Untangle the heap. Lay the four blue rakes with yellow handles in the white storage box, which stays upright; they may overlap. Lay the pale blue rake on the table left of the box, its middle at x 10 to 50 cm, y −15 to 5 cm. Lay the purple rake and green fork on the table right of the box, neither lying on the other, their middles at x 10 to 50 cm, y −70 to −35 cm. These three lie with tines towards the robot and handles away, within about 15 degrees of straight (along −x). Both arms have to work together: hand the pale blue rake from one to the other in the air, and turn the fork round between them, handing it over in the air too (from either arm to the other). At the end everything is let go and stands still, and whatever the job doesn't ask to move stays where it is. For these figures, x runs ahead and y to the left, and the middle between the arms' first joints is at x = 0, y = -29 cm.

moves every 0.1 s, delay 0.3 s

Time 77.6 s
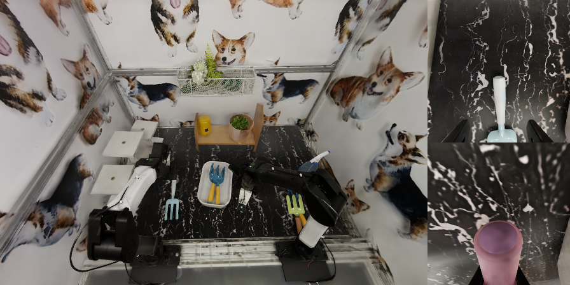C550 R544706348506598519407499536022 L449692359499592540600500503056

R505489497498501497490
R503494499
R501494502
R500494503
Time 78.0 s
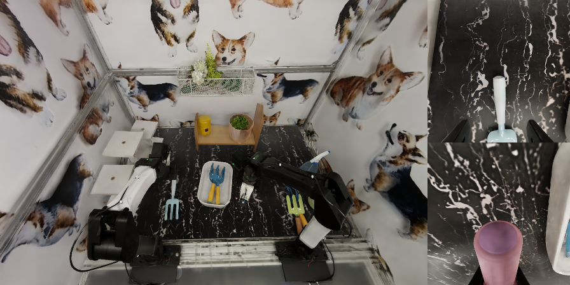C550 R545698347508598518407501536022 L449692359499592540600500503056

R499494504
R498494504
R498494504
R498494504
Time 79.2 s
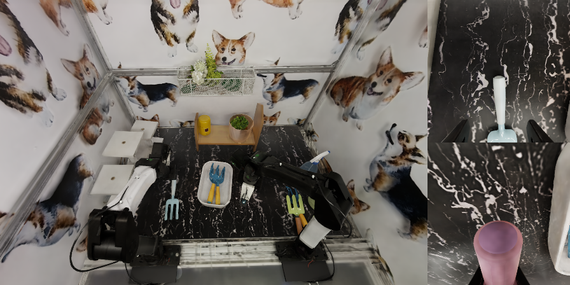C550 R545697347508598517407502536022 L449692359499592540600500503056

R500498503
R500498503
R500498502
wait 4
R500501500501512502490
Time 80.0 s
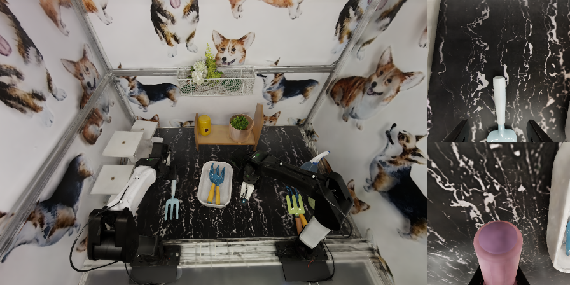C550 R545696347508598517407501537022 L449692359499592540600500503056

R500501500502523504490
R500501500503543508490
R500500500505557511490
R500500500505568513490
R500501500506573514490
R500501500506576514490
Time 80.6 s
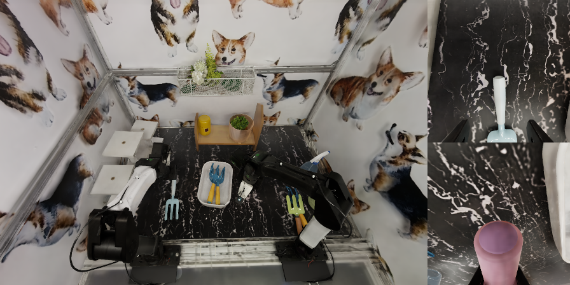C550 R545696347508598517422495563022 L449692359499592540600500503056

R500501501506577515490
R500500501506578515490
R499500501506578515490
R499500501507578515490
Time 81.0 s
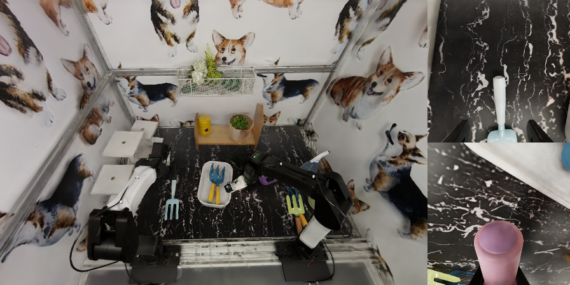C550 R545696347508598517482485597022 L449692359499592540600500503056

R498500501507578515490
R498501501506569514490
R498501502506559512490
R502501504502542508490
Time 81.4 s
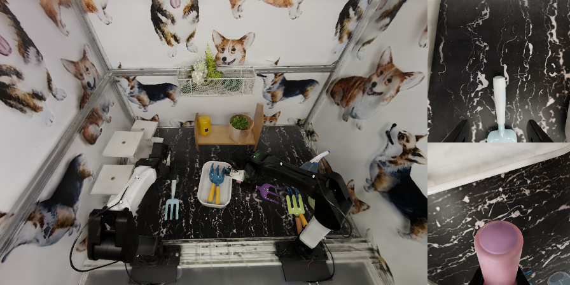C550 R546696347509598517554481582022 L449692359499592540600500503056

R506502507499528505490
R514503512493519503490
R519505515488515502490
R524509517483514502490
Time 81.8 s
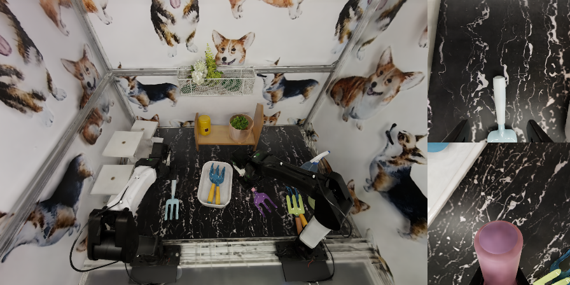C550 R547696348509598516587484547022 L449692359499592540600500503056

R528511516480514501490
R529513514477513502490
R530515513476512502490
R527520510476510502490
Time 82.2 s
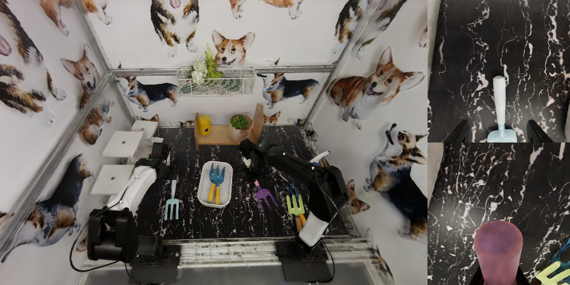C550 R555696356509600503595490530022 L449692359499592540600500503056

R524524507477508503490
R516533503481505503490
R511539501486503503490
R503530497490501503490
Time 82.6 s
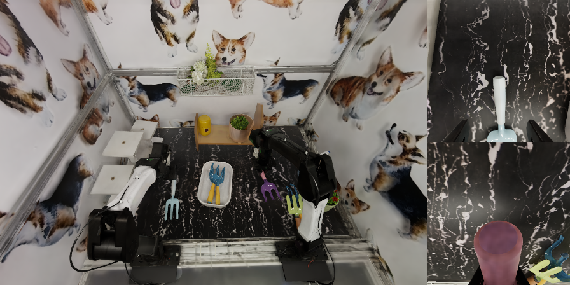C550 R566701364507598483599495516022 L449692359499592540600500503056

R499534495493499503490
R497541493495499502490
R497538492495499502490
R498539491495499501490
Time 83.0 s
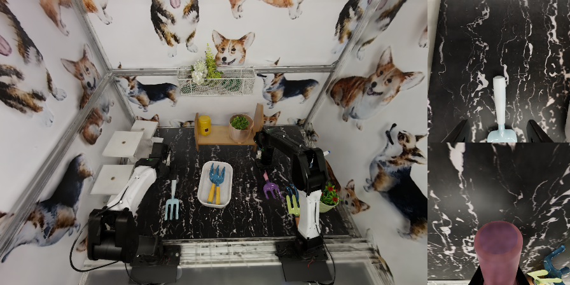C550 R570709366506596473599497512022 L449692359499592540600500503056

R498537493496499502490
R498533492497499502490
R498531492496499501490
R498526492496499501490
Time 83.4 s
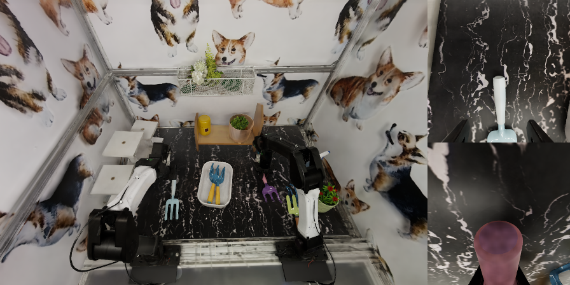C550 R570717365506596471599497512022 L449692359499592540600500503056

R498522492496499501490
R498522492496499501518
R498522492496499501518
R498521492496499501516
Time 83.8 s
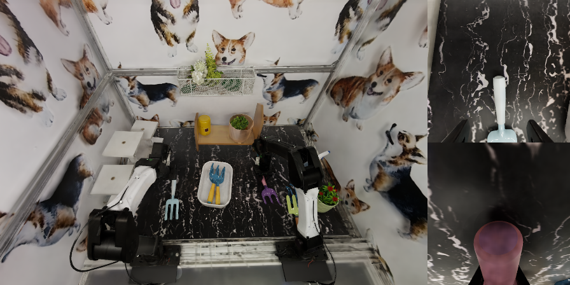C550 R570721364506595471599497512022 L449692359499592540600500503056

R497519492496499502500
R497519492496499502500
R497519492496499502500
R497519492496499502500
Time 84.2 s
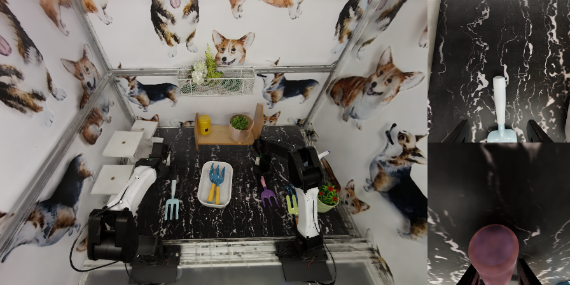C550 R571721364506595471599497511038 L449692359499592540600500503056

R497519492496499502500
R497508493497499501500
R496498494498499501500
R496481496
R497463497499499502500
R500448493501499502500
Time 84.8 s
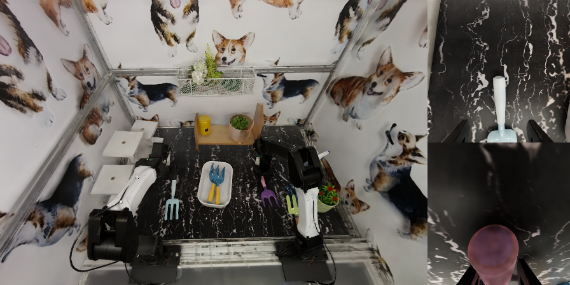C550 R571721364505595470599498511038 L449692359499592540600500503056

R502439487503500502500
R509442474505500501500
R515450466507502501500
R521468457508503501500
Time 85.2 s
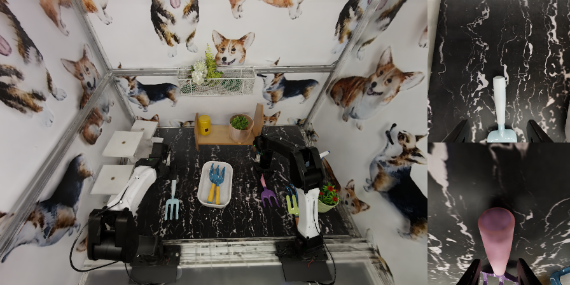C550 R570710364504596473599499511038 L449692359499592540600500503056

R525483454508504500500
R523493462509503500500
R521497469512503500500
R521499472514503500500
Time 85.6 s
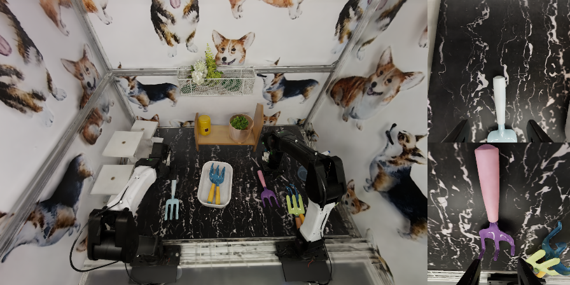C550 R576699352502598480600500509038 L449692359499592540600500503056

R523500470515503500500
R516499482512502499500
R517499483511501499500
R518501480511501499500
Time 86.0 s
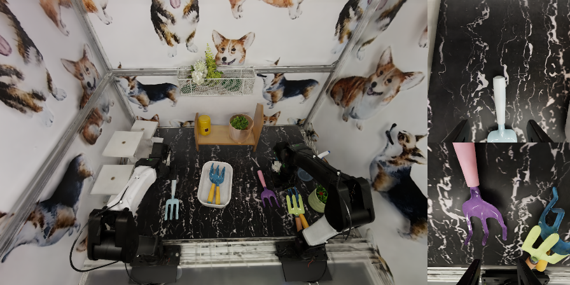C550 R583698339500599490600500503038 L449692359499592540600500503056

R524502468512502499500
R517499477510501499500
R517499479510500498500
R518503475509500498500
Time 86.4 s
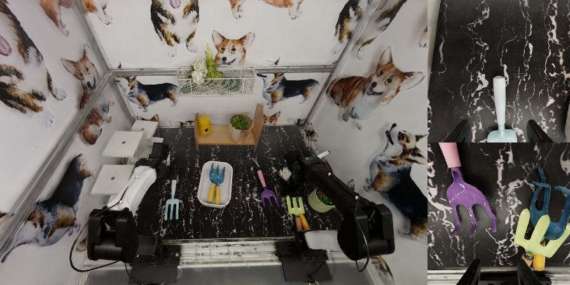C550 R589698331499600500600501499038 L449692359499592540600500503056

R522506468509501498500
R520506469510501499500
R516509474507499499500
R511512478504497499500
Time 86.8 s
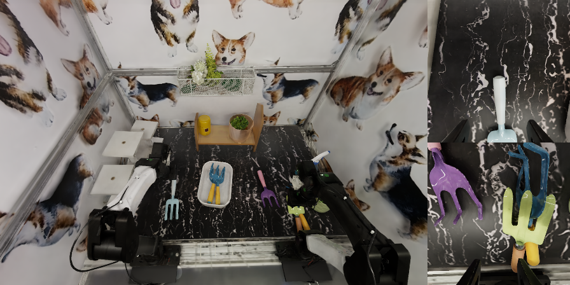C550 R595698323500599512600501495038 L449692359499592540600500503056

R505510484502496500500
R502510489503495501500
R501510492503496501500
R500511493502496501500
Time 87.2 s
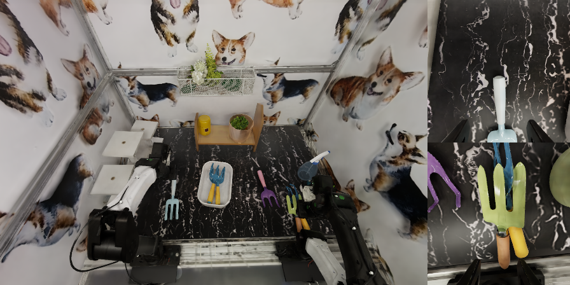C550 R601700315503598520600499491038 L449692359499592540600500503056

R499510495502496501500
R499508497502496501500
R498509499502497501500
R498509501502497501500
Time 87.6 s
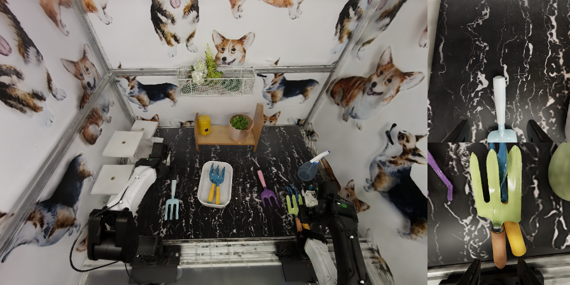C550 R602702312503598521600499491038 L449692359499592540600500503056

R498510503502497501500
R498507505503498501500
R499504506504498501500
R499502506504498500500
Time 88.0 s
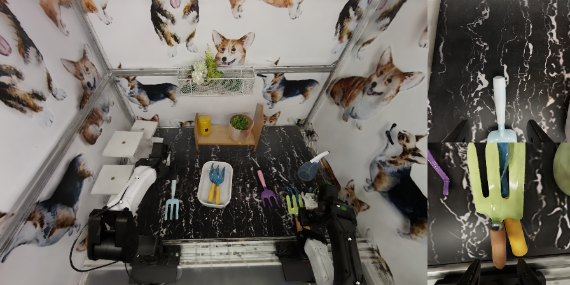C550 R602705310502598520600499493038 L449692359499592540600500503056

R499501505504498500500
R499501505503498500500
R499502505503499500500
R499502505503498501500
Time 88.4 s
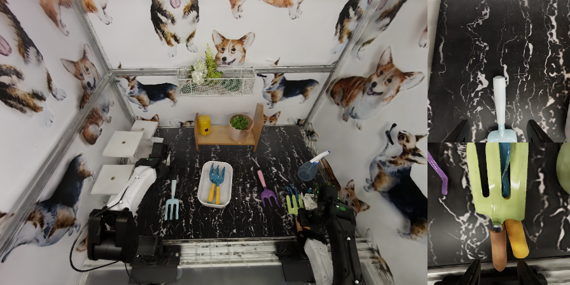C550 R602705311502598520600500493038 L449692359499592540600500503056

R499502504503499501500
R499502504503499501500
R498502504503498500500
R498502504503498500500
R498502504503498500500
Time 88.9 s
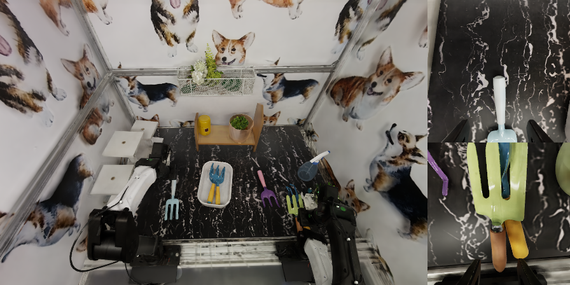C550 R602705311502598521600500493038 L449692359499592540600500503056

R499502504
R499502504
R499502504
R499502504
R499502504
R499501504
R499500503
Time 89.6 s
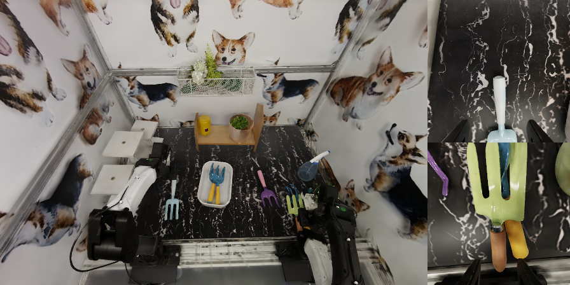C550 R602705311502598521600500493038 L449692359499592540600500503056

R499500503
R499500502
hold
hold
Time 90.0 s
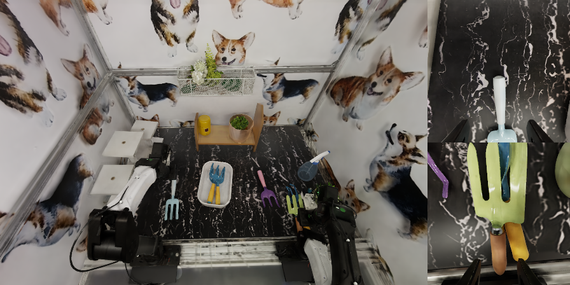C550 R602706312502597523600500493038 L449692359499592540600500503056

hold
R500504501497498500494 L503497498503501499500
R500508502494498500494 L506494497505503498500
R500516501489497500500 L513488493510506497500
R500523499486497500500 L518483492513510495500
R502524498489499498500 L524478491517513493500
